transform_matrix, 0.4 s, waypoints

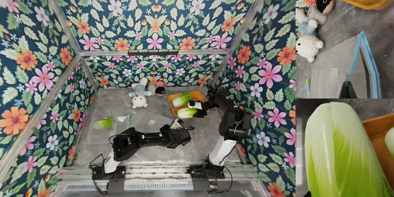R 369 -278 128, 10 57 -81, 99 -9 6, 69. L 260 -63 123, 83 10 -55, -37 -63 -68, 1. Camera -124 52 890, 64 1 -77, 0 -100 -1
right matrix: 0.041 0.994 0.102 0.369 0.814 -0.092 0.573 -0.278 0.579 0.059 -0.813 0.128; gripper: 0.069
left matrix: 0.417 -0.373 0.829 0.260 -0.767 -0.634 0.100 -0.063 0.488 -0.677 -0.550 0.123; gripper: 0.001

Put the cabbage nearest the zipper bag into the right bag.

right matrix: 0.189 0.975 0.116 0.312 0.785 -0.221 0.579 -0.279 0.591 -0.018 -0.807 0.143; gripper: 0.065
left matrix: 0.451 -0.425 0.785 0.251 -0.698 -0.716 0.013 -0.068 0.556 -0.554 -0.619 0.147; gripper: 0.000
